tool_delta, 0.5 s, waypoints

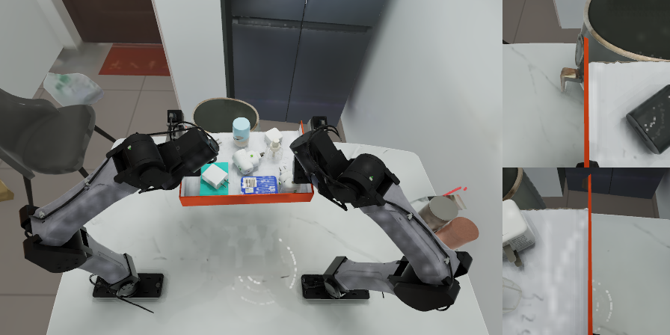R 152 585 419, -4 66 75, 100 1 4, 3. L -157 586 432, -5 67 74, 100 2 5, 3. Camera 954, 2 83 56, 100 -2 0

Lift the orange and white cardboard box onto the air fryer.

R611449624499493500497 L617463632495494503497
